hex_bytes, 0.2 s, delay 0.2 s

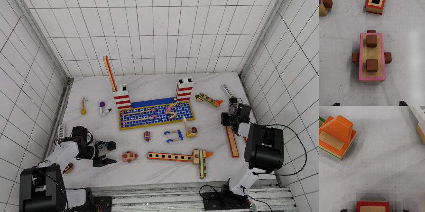R 381 909 539, 0 70 71, 100 -2 2, 53. L -217 877 294, 71 69 11, 16 -1 -99, 53. Camera 933, 0 83 55, 100 0 0

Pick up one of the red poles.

8057FE7F98008008006EB8008008008008008006E2
